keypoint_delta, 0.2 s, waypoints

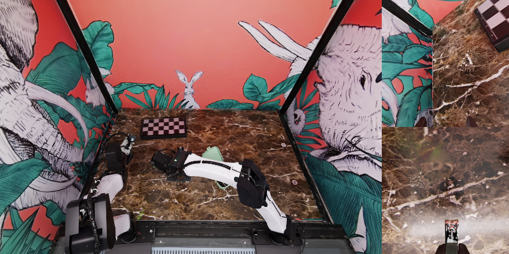R -44 792 351, 1 95 32, 100 0 -3, 10. L -337 742 477, -27 44 86, 76 64 -8, 34. Camera 880, 0 78 63, 100 -1 0

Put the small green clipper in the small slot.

R585502518499503488479502497 L500500500503503500496497500
